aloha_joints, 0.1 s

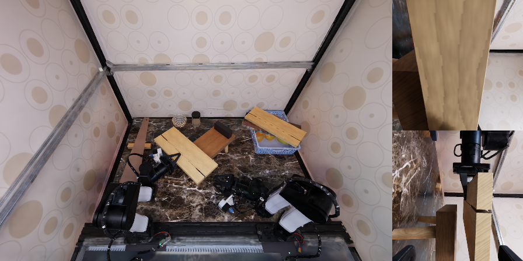R joints 44 92 7 84 -24 -91, 195 -22 137, 38 92 -2, 1 2 100, 78. L joints -6 84 13 70 42 -89, 317 166 168, 68 -73 -2, 2 -1 100, 19. Camera -121 74 891, 65 0 -76, -1 -100 -1
[-0.097, 1.473, 0.230, 1.219, 0.739, -1.561, 0.20, 0.762, 1.607, 0.120, 1.470, -0.412, -1.585, 0.81]

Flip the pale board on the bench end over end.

[-0.097, 1.505, 0.217, 1.290, 0.739, -1.569, 0.00, 0.762, 1.607, 0.120, 1.470, -0.412, -1.585, 0.81]
